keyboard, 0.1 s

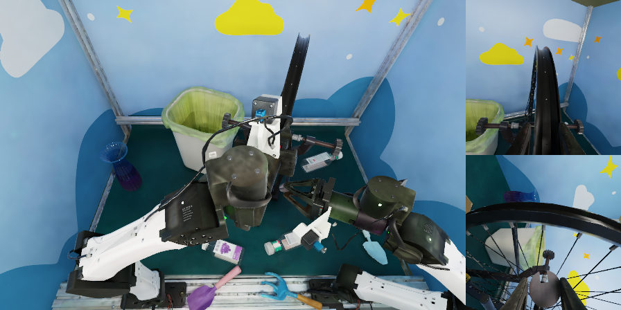R 148 465 262, -86 20 46, -17 -98 12, 32. L 94 293 307, 38 -6 92, 91 -15 -38, 28. Camera 870, 3 79 62, 100 -3 0

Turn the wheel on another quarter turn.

R> x4 L> a4 f16 s12 i1 x2
